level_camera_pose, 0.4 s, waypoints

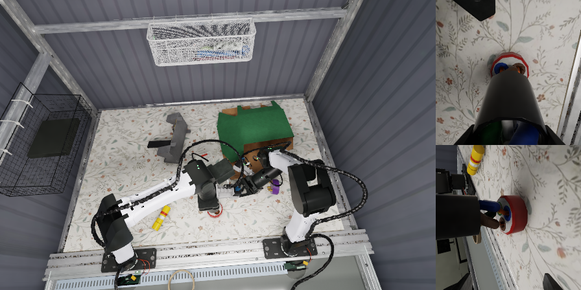R 70 888 291, -76 50 -41, 39 86 33, 60. L -39 826 250, 8 100 0, 8 -1 -100, 57. Camera 962, -1 86 51, 100 1 0
R518722323424550459539586533060 L490707312508600500508499400057

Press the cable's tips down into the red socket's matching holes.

L490706313507600500509499400093
